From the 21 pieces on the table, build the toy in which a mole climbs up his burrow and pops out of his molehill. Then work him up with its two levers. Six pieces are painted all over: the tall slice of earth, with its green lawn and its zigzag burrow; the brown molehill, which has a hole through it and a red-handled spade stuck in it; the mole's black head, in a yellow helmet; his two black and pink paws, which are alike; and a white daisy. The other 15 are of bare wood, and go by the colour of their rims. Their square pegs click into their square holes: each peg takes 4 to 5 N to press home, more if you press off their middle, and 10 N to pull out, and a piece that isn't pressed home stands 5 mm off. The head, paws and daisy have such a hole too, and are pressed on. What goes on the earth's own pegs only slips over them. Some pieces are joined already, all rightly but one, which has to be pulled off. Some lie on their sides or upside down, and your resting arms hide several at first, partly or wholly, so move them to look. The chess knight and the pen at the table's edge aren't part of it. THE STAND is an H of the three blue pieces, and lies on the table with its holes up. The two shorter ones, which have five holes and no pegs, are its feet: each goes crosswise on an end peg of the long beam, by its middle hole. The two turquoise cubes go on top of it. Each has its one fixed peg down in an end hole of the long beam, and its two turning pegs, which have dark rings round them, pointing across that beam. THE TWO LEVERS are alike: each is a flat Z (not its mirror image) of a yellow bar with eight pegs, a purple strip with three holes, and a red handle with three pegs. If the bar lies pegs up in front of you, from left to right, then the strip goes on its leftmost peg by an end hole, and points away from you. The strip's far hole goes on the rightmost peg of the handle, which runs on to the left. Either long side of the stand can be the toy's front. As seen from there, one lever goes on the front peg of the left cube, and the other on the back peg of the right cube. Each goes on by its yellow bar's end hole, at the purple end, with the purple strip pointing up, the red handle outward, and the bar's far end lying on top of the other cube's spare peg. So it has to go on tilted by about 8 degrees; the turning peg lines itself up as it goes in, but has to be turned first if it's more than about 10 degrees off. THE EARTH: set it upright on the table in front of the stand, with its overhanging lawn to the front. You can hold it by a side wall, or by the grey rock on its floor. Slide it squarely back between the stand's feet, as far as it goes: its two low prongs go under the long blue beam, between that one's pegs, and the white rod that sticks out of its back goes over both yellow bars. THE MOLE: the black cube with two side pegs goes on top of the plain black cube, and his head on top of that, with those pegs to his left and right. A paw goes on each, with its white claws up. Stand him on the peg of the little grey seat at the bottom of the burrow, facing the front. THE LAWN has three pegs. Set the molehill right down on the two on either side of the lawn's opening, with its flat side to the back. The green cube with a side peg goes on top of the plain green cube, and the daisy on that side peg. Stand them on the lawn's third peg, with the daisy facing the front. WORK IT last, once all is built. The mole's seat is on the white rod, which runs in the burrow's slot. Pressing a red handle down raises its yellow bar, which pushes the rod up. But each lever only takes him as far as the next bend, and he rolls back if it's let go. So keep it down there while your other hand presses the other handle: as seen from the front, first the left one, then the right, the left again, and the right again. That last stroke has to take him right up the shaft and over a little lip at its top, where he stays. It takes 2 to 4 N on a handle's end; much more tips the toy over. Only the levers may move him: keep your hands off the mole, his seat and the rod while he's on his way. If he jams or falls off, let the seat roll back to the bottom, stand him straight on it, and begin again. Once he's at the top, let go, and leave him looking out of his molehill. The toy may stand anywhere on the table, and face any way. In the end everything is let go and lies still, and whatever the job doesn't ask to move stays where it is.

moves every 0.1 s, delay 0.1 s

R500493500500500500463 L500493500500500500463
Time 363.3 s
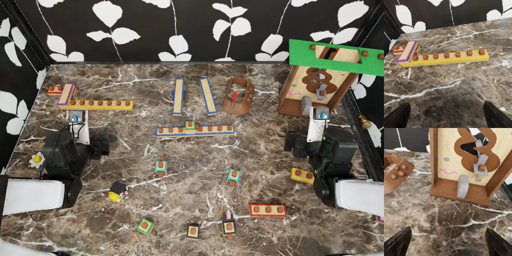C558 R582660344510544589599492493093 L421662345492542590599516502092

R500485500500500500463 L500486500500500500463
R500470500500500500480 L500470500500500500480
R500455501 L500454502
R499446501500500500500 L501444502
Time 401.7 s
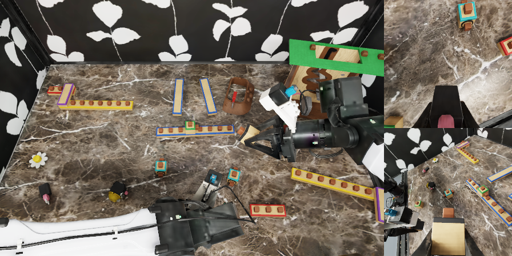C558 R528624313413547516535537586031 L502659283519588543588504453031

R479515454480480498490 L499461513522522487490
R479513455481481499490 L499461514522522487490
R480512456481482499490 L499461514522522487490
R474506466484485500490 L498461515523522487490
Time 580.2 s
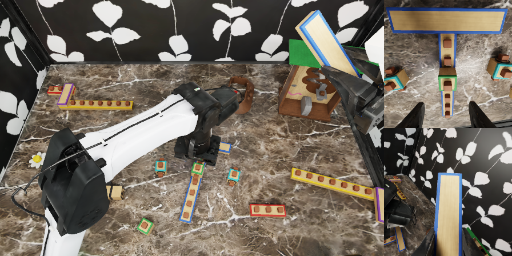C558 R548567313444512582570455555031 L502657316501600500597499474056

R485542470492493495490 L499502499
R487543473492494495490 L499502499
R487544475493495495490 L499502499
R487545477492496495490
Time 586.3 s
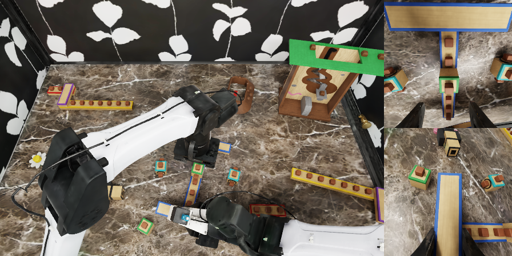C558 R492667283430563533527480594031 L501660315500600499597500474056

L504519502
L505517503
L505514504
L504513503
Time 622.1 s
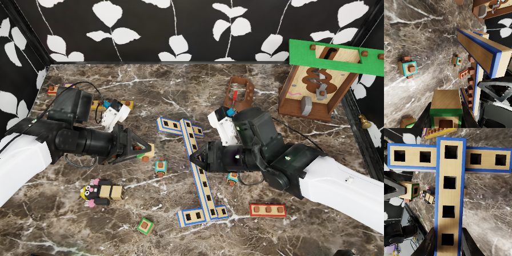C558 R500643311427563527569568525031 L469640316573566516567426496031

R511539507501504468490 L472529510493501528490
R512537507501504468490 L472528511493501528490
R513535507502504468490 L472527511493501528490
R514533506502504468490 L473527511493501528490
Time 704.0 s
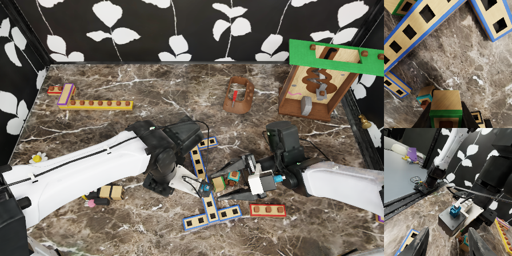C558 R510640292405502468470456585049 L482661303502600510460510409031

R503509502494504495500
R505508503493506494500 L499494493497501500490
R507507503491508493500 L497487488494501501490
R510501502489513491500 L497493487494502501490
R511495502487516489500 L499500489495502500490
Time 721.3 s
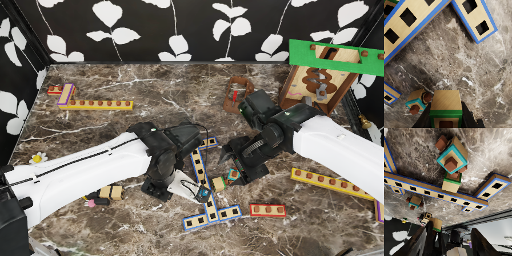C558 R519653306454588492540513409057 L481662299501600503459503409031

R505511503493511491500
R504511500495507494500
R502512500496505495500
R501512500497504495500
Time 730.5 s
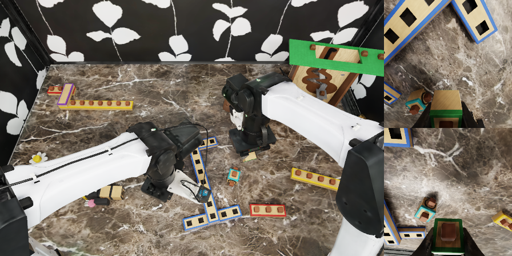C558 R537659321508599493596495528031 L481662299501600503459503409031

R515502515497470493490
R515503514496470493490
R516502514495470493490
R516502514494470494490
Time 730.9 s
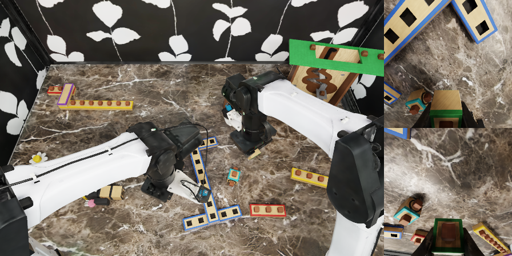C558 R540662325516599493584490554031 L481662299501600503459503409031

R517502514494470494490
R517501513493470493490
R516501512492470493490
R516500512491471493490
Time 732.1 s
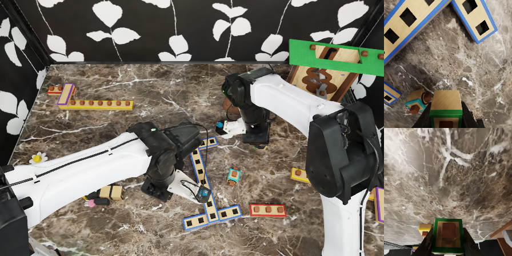C558 R550667335536593494524497597031 L481662299501600503459503409031

R505509500497497499490
R505511500497498499490
R505509500497499499490
R505509499
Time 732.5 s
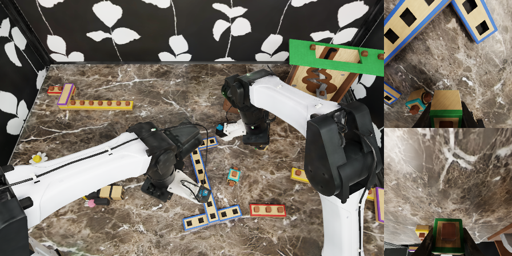C558 R550669335537593494521498598031 L481662299501600503459503409031

R505509499
R505507499
R505506499
R505504499
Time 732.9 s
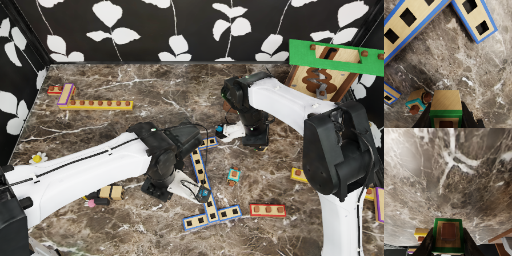C558 R550671335537593494521499598031 L481662299501600503459503409031

R505503499
R505502499
R505502498
R505502498
R505502498
R505502498
R505502498
R505502498
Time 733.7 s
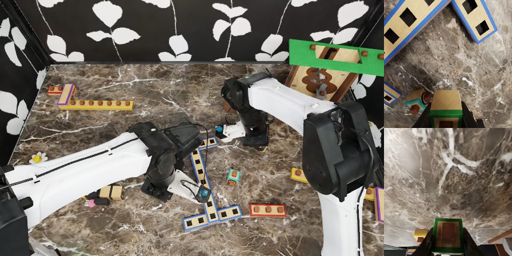C558 R550671335537593494521499598031 L481662299501600503459503409031

R504502498
R502501498
hold
hold
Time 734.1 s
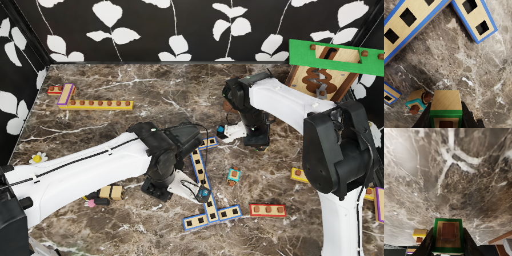C558 R551672335537593493520500598031 L481662299501600503459503409031

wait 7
R500504499
R500508499
R500511500
R500511501501499500490
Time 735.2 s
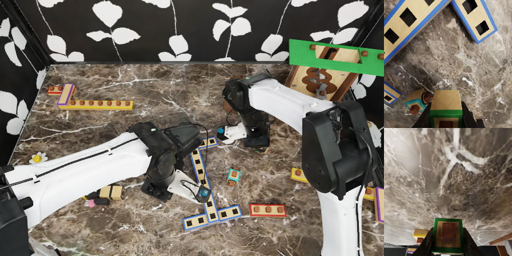C558 R551673334538592491520501598031 L481662299501600503459503409031

R499511504503499501490
R498511506504499501490
R497508507504500502490
R497506508504500502490
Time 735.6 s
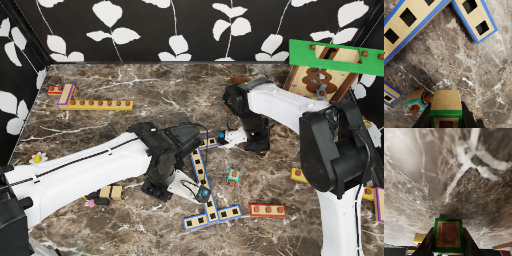C558 R552676333539592490520502598031 L481662299501600503459503409031

R497506507503500502490
R497506505503500501490
R498505505
R498503504
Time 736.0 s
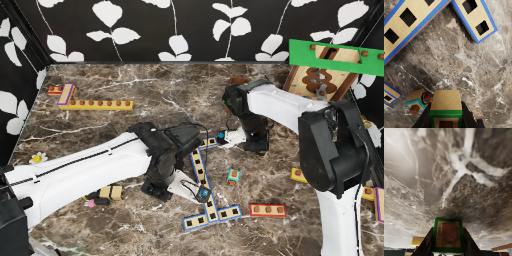C558 R552677334538592491519501598031 L481662299501600503459503409031

R498503504
R498503504
R498503504
R498504504
R498503504
R498503504
R498503504
R498503504
R498503504
R497503504
R498502502502500502528
R499500500502500502528
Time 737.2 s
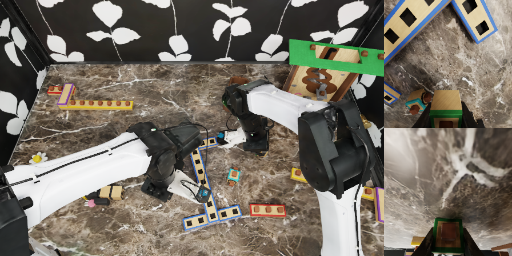C558 R552677334539592491519501598032 L481662299501600503459503409031

R499500500502500502524
R498495502
R495486504502500502500
R493477504502500502500
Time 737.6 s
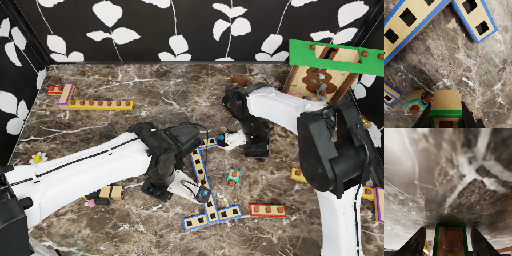C558 R552679333539592491519501598057 L481662299501600503459503409031

R490463505503500505500
R488449505503501507500
R490452503504501514500
R492458500505500521500
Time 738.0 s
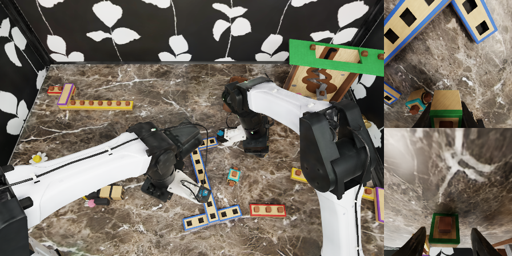C558 R551674335537593493519500598057 L481662299501600503459503409031

R494468497505500525500
R495478497505499528500
R489484499506498530500
R485485500508498531500
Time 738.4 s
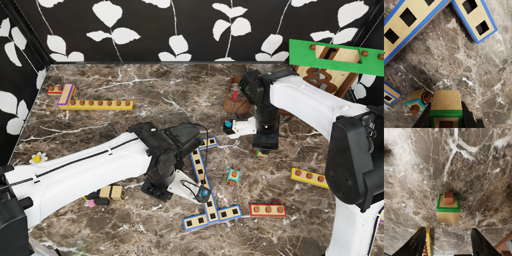C558 R553667333518598494521501598057 L481662299501600503459503409031

R483482502510498532500
R482479504511498532500
R481478504511497532500
R481478504511497533500
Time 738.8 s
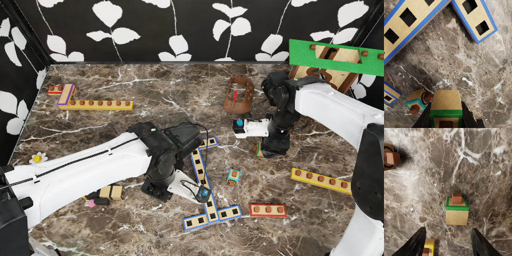C558 R553667331493600498522504597057 L481662299501600503459503409031

R481479503511497533500
R482477503512497533500
R482475504513497533500
R482473505513497533500
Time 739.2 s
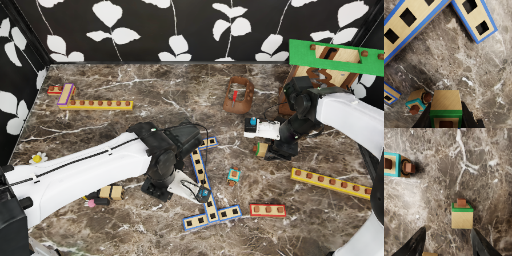C558 R552667328468595502523505597057 L481662299501600503459503409031

R484472507513497533500
R485472508514497533500
R486471509514497533500
R487469509514497533500
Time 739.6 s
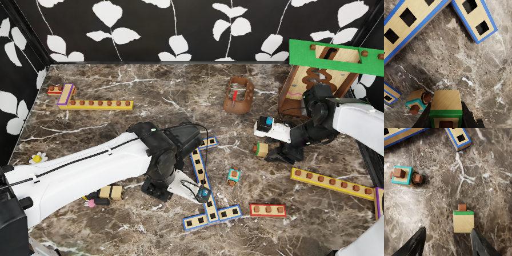C558 R552666328444583508523506597057 L481662299501600503459503409031

R489467513514497533500
R491470513513497533500
R493474513511497532500
R495476514510497532500
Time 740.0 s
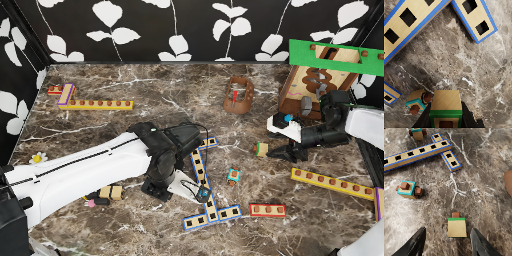C558 R552661330425564515522503597057 L481662299501600503459503409031

R495480513510497526500
R495482513509498520500
R494484510508498515500
R495485511508499512500
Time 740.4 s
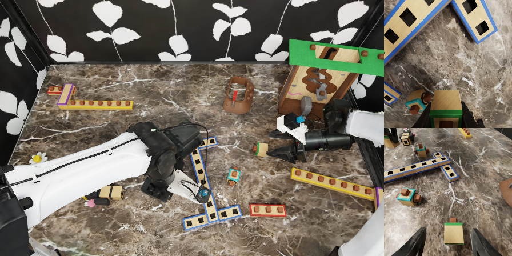C558 R552662331414548515520505598057 L481662299501600503459503409031

R497488511507500509500
R498490510506500508500
R498491509505500507500
R498490507504500506500
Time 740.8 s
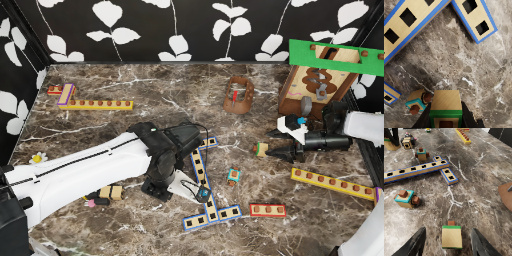C558 R552663332412544516519503598057 L481662299501600503459503409031

R498488507504500506500
R497486507504500506500
R497486507504500506500
R498486507504501506500
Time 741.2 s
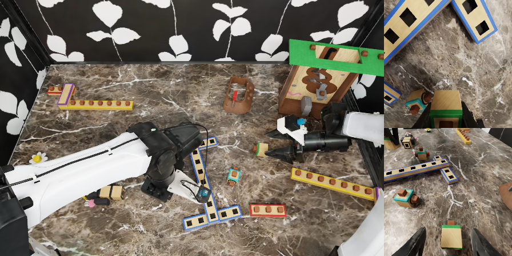C558 R552664332411544516519502598057 L481662299501600503459503409031

R498486507503501505500
R498486506503500505500
R497486505503500506500
R497486505502500506500
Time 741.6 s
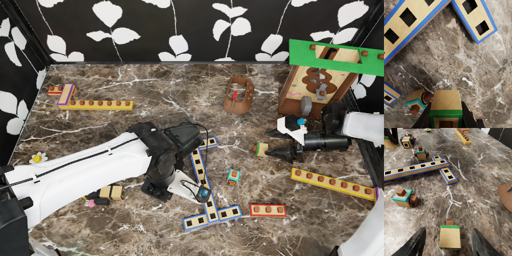C558 R552664333411543516519501598057 L481662299501600503459503409031

R497486505502501506500
R497486505502501506500
R497486505502501506500
R497486505502500506500
R497486504502500506500
R497486504502500506500
R497493504501500506486
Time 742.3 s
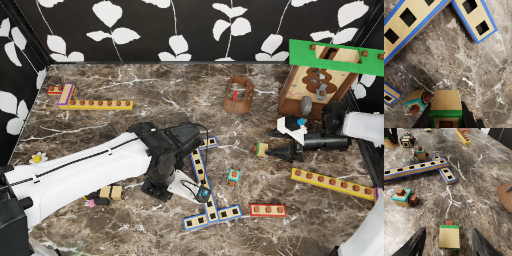C558 R552664333411543517519500598057 L481662299501600503459503409031

R496499505501500506486
R496508505501500506492
R495511505502500505500
R495507504502500505500
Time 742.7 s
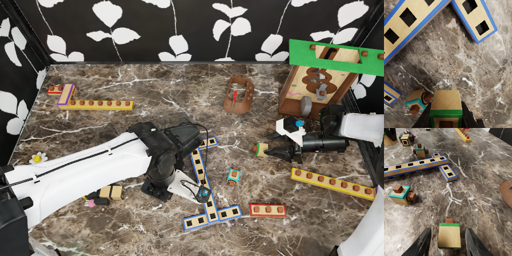C558 R552668333411543516519502598044 L481662299501600503459503409031

R495504505503500505500
R496502506503500505500
R496502505502500505500
R496501504501500506500
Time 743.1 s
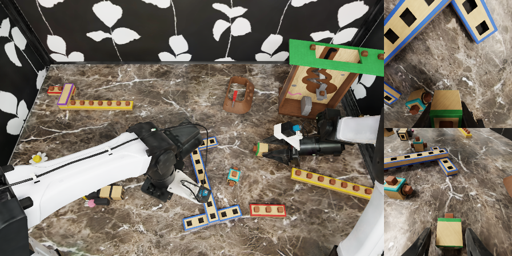C558 R552673333411543516519501598044 L481662299501600503459503409031

R496499504502500506500
R496498504502500506500
R496498504502500505500
R496497503502500506500
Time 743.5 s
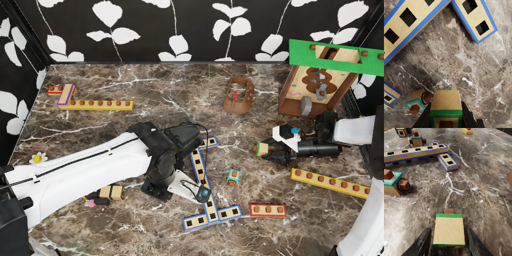C558 R552676334411543516519501598044 L481662299501600503459503409031

R496496503502500506500
R496494503502500506500
R495491503502500506500
R495489503502500506500
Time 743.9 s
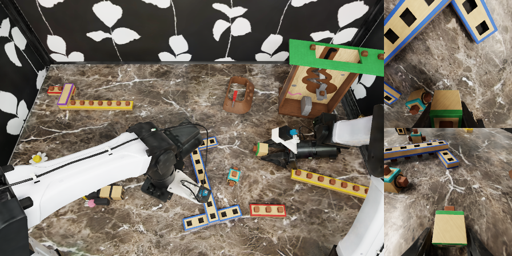C558 R552678334411543516519501598044 L481662299501600503459503409031

R495489503502500506500
R495489503501500505500
R495489503501500505500
R496489503501500505500
R496489503501500505500
R496489503501500505500
R496489503501500505500
R496489503501500505500
R496489503501500505500
R497490503501500505500
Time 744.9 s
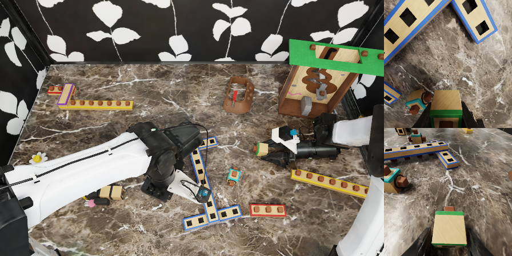C558 R552678334411542517519501598044 L481662299501600503459503409031

R497491503501500504500
R498493503
R499495503
R499495502
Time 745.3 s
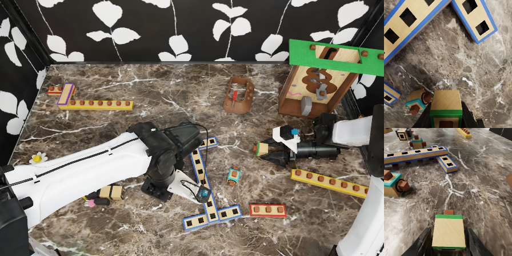C558 R551676334410540517519501598044 L481662299501600503459503409031

R499496502
R499496502
R499496502
R499496502
R499496502
R500496502
R500497502
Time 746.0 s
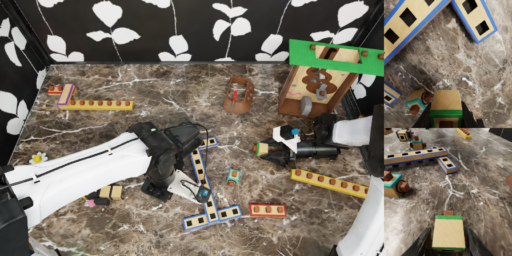C558 R551676334410539517519501598044 L481662299501600503459503409031

R500497502
R500497502
R500497502
R500497502
R500498502
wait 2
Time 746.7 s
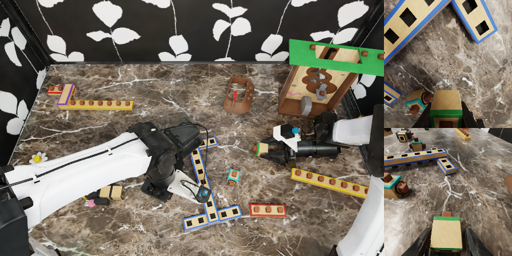C558 R551675335409539517519501598044 L481662299501600503459503409031

hold
hold
R499500500500500500460 L502498500500500497490
R499500500500500500460 L504495499500500494490
R500500500500500500471 L508490499501500488490
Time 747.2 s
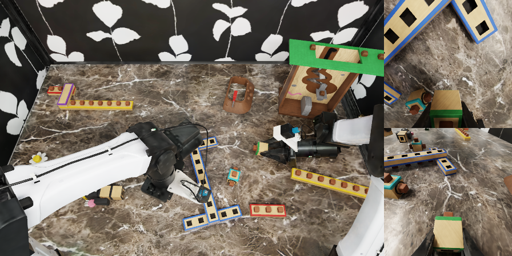C558 R551675334409539517519501598030 L481662299501600503459503409031

R500500500500500500471 L511485498502501482490
R500491500500500500471 L515478498502501477490
R500482500 L518475500503500473490
R498468496502501500490 L520475501502500472490
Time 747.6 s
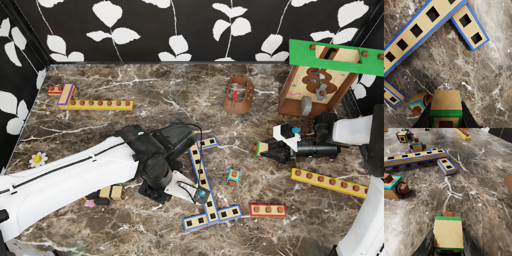C558 R551675334409539517519502598030 L483659297515599503459509409031

R495456492505501500490 L521477500502501472490
R495460491505501500490 L519481501502502478490
R490468481505501500490 L519481501502502478490
R486477472505501501490 L519480501503502477490
